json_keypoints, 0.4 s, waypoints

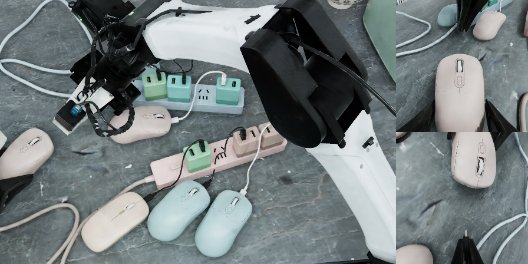R 327 142 56, -5 60 -80, 60 66 46, 5. L 239 257 37, 57 -63 -52, -77 -63 -8, 65. Camera -119 -12 724, 50 -4 -87, -9 -100 0
{"right": {"points": [333.3, 70.2, 151.9, 319.6, 134.1, 50.5, 334.7, 150.6, 61.9]}, "left": {"points": [169.8, 333.5, 98.7, 206.0, 230.3, 33.4, 271.6, 284.4, 39.9]}}

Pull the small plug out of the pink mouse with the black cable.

{"right": {"points": [324.2, 84.8, 132.3, 319.7, 143.5, 27.2, 331.9, 156.7, 36.0]}, "left": {"points": [200.8, 368.9, 108.3, 258.5, 291.3, 33.9, 287.7, 324.6, 35.0]}}
